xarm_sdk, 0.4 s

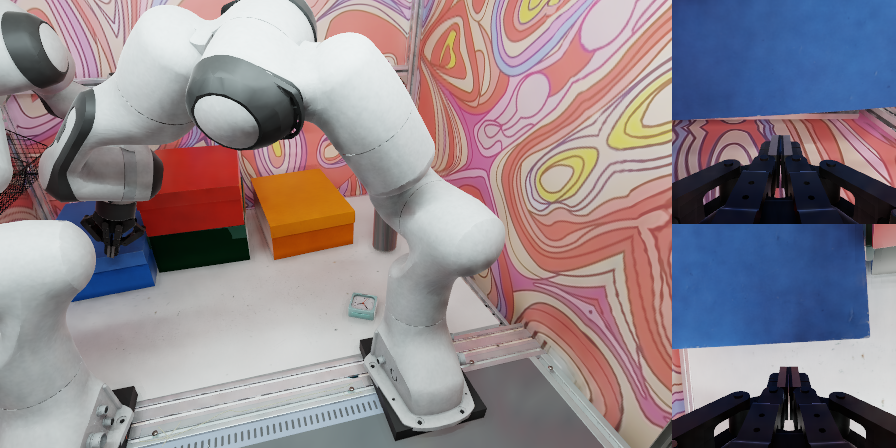R 353 288 153, 10 35 -93, -4 -93 -36, 1. L 724 345 168, 19 32 -93, -15 94 30, 1. Camera -460 -37 644, 83 -21 -52, -25 -97 0
right.set_servo_cartesian([353.0, 288.1, 152.7, -158.9, -4.6, -4.4])
right.set_gripper_position(12)
left.set_servo_cartesian([723.8, 345.2, 168.1, 162.1, 13.2, -175.4])
left.set_gripper_position(13)

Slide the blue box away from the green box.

right.set_servo_cartesian([357.5, 298.8, 156.2, -157.4, -3.4, -5.3])
right.set_gripper_position(3)
left.set_servo_cartesian([732.3, 357.7, 156.9, 160.4, 13.3, -176.8])
left.set_gripper_position(0)
